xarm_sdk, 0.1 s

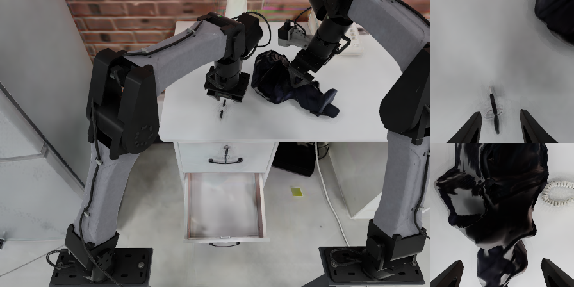R 455 -199 548, 25 7 -96, 72 -68 14, 92. L 405 14 503, 31 -7 -95, -29 -96 -3, 45. Camera -126 58 1002, 60 -1 -80, -1 -100 1
right.set_servo_cartesian([455.4, -198.5, 548.4, 171.8, -13.0, 48.8])
right.set_gripper_position(846)
left.set_servo_cartesian([404.9, 13.5, 502.5, -178.3, -18.4, -17.5])
left.set_gripper_position(420)

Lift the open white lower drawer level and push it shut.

right.set_servo_cartesian([449.0, -197.4, 564.1, 171.4, -14.7, 49.4])
right.set_gripper_position(848)
left.set_servo_cartesian([395.0, 19.7, 523.9, -176.8, -19.4, -18.1])
left.set_gripper_position(411)
